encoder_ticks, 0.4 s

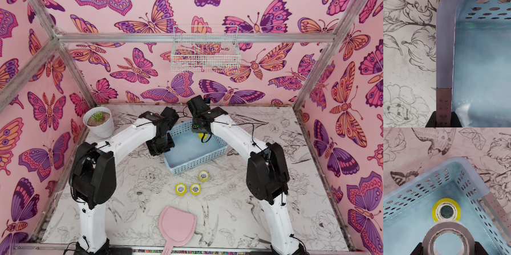R joints 32 131 117 -48 20 32, 499 -50 120, 56 -3 -82, -8 -100 -2, 45. L joints -27 119 98 -63 -10 -53, 391 135 80, 18 9 -98, 45 -89 0, 12. Camera -52 -13 815, 62 2 -79, 2 -100 -1
2417,3534,3382,1507,2271,2416,45,1738,3400,3166,1334,1937,1441,12

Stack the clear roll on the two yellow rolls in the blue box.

2412,3567,3410,1521,2271,2411,30,1738,3400,3166,1334,1937,1441,0
